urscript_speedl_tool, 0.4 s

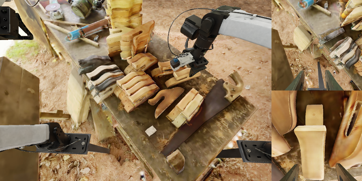R 239 486 372, -7 99 -8, -36 5 93, 66. L -352 249 329, 0 88 48, 100 1 -1, 38. Camera 556, -2 88 48, 100 2 0

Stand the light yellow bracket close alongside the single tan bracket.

speedl(in_tool([0.002, -0.002, 0.027, 0.00, 0.01, -0.02]), a=5) # right
rq_move(100) # right
speedl(in_tool([0.000, 0.000, 0.000, 0.00, 0.00, 0.00]), a=5) # left
rq_move(152) # left
